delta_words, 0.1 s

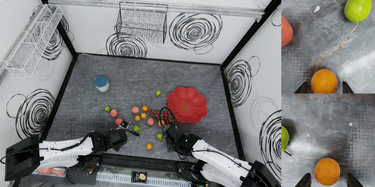R 199 868 152, -2 98 19, 99 -1 17, 48. L -105 870 180, 24 91 34, 81 0 -58, 47. Camera 896, 2 88 48, 100 -2 0

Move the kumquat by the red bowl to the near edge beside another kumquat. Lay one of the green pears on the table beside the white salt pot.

R right 3 up 46 away 10 tipaway 7 tipleft 1 open 1 L right 7 up 46 away 2 tipaway 0 open 1
